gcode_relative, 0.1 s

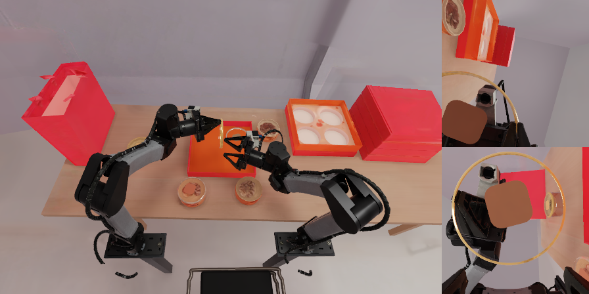R 290 -21 209, 41 91 -2, -3 -1 -100, 92. L 367 14 265, 30 -95 -6, 21 0 98, 3. Camera -177 27 909, 56 -3 -83, -1 -100 3

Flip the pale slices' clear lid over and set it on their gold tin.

T1 G91 G1 X0.8 Y2.2 Z0.0 A0.2 B0.0 C0.1 S92.9
T2 G91 G1 X0.0 Y0.0 Z0.0 A0.0 B0.0 C0.0 S0.0
